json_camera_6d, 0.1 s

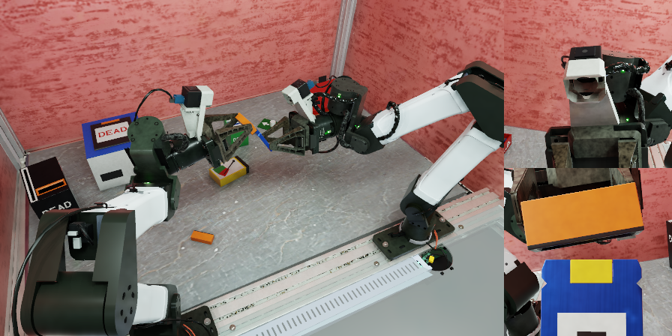R 38 -56 741, -90 27 -33, -42 -44 79, 42. L -24 -86 684, 85 -46 27, 50 52 -69, 51. Camera 701, -1 -74 -67
{"right": {"position": [0.038, -0.056, 0.741], "rotation": [-0.067, -0.856, -0.512, -0.421, -0.441, 0.793], "gripper": 0.042}, "left": {"position": [-0.024, -0.086, 0.684], "rotation": [-0.177, -0.719, -0.672, 0.500, 0.523, -0.691], "gripper": 0.051}}

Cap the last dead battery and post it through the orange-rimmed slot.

{"right": {"position": [0.036, -0.060, 0.737], "rotation": [-0.047, -0.861, -0.506, -0.417, -0.444, 0.793], "gripper": 0.035}, "left": {"position": [-0.022, -0.079, 0.688], "rotation": [-0.160, -0.735, -0.659, 0.486, 0.523, -0.701], "gripper": 0.041}}
